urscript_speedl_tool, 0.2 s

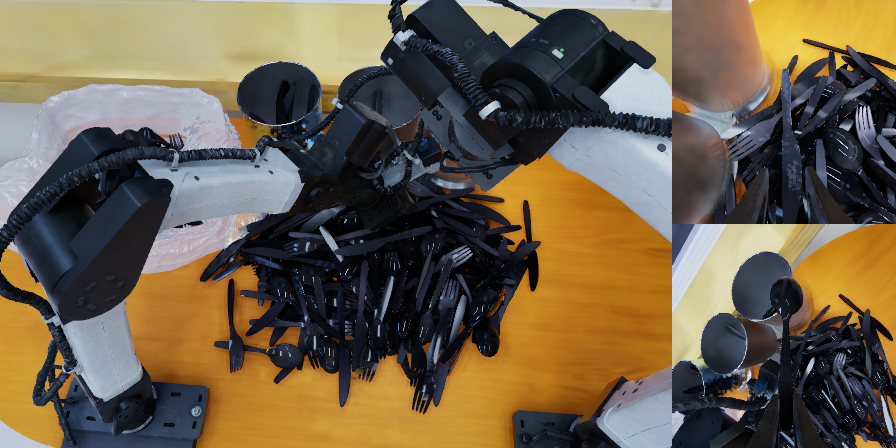R 138 446 346, 16 82 55, 63 35 -69, 11. L 87 646 385, 65 72 24, 32 3 -95, 29. Camera 729, -3 88 47, 100 3 0

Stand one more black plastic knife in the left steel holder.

speedl(in_tool([0.124, -0.140, 0.002, 0.21, -0.33, 0.59]), a=5) # right
rq_move(237) # right
speedl(in_tool([0.006, -0.001, -0.004, 0.00, 0.02, 0.02]), a=5) # left
rq_move(192) # left
